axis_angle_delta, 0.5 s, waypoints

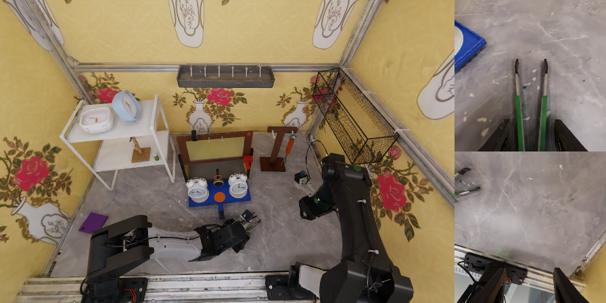R 195 -355 169, 3 5 -100, 35 -94 -4, 50. L 190 -138 21, 48 -56 -67, -76 -65 0, 49. Camera -63 -63 801, 65 -2 -76, -2 -100 1

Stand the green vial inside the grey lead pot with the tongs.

right gripper: 5.0
left position: -0.1 0.3 -0.2; rotation: 0.77 0.04 0.64 0.6; gripper: 2.4
